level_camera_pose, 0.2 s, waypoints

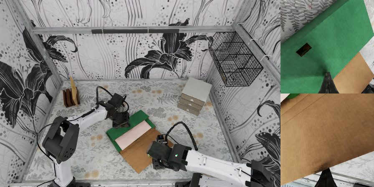R 89 820 233, -18 95 24, 98 15 14, 0. L -70 834 439, 51 86 3, 85 -51 9, 0. Camera 910, 0 78 63, 100 0 0
R522705308482595524598515514000 L482709360551586503585449509000

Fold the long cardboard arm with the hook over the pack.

L483714359550587504586450511000
